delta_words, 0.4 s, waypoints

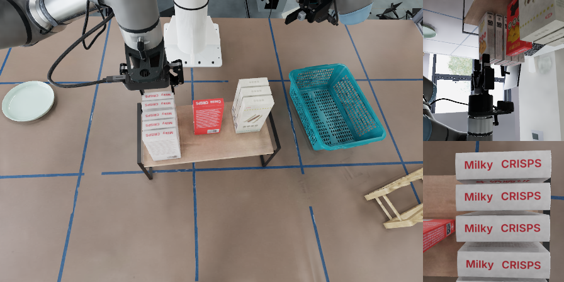R -115 509 372, 1 100 0, -99 1 -13, 76. L 158 339 488, -83 17 -53, 54 0 -84, 87. Camera 798, 5 91 42, 100 -5 0

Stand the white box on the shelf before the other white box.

R down 2 tipaway 0 open 12 L down 1 tipaway 0 open 1
